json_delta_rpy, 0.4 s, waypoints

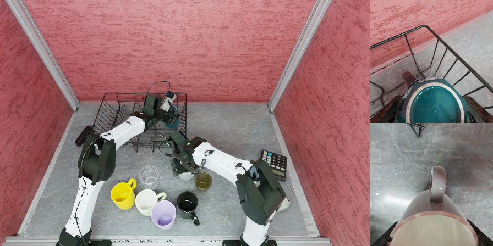R 294 -72 80, 24 5 -97, 27 -96 2, 80. L 587 0 114, 68 -47 -56, -57 -82 0, 78. Camera -107 -58 879, 63 -1 -78, 0 -100 1

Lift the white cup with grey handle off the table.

{"right": {"rotation": {"roll": 0.1, "pitch": 0.1, "yaw": -0.5}, "grip": 0.38}, "left": {"position": {"x": 0.0, "y": 0.0, "z": -2.0}, "rotation": {"roll": 0.4, "pitch": 1.2, "yaw": 0.1}, "grip": 0.94}}
